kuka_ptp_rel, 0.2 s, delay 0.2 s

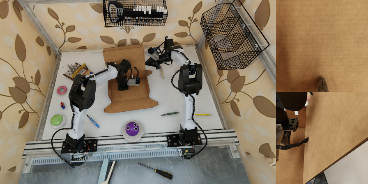R joints 5 132 111 -51 -64 -72, 477 -113 138, 5 91 -41, 100 -5 2, 0. L joints -34 127 98 -54 8 53, 362 31 18, 2 -18 -98, -100 -4 -1, 0. Camera -141 -33 889, 48 -2 -88, -6 -100 -1

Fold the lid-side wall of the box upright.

R: PTP_REL {A1 -0.09, A2 0.42, A3 0.33, A4 -0.07, A5 0.23, A6 -0.19}
R: GRIP(0.5)
L: PTP_REL {A1 -0.01, A2 0.04, A3 0.20, A4 -0.16, A5 -0.01, A6 -0.01}
L: GRIP(0.2)
